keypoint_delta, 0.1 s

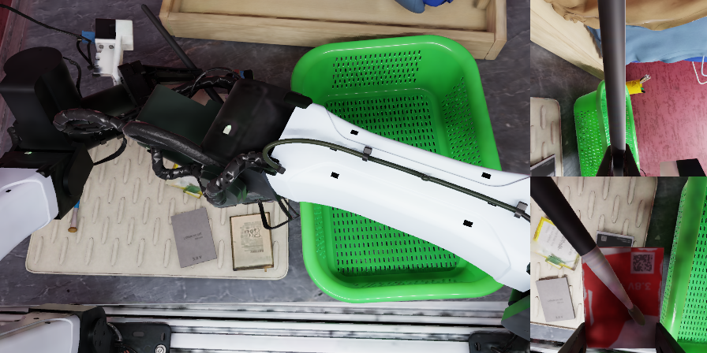R -55 567 206, -2 96 26, 99 -1 14, 56. L -138 529 331, 83 22 51, 32 -94 -12, 10. Camera 705, -8 94 34, 100 8 0

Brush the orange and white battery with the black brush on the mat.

R502501499512500500489500497 L487490540488503519492483519
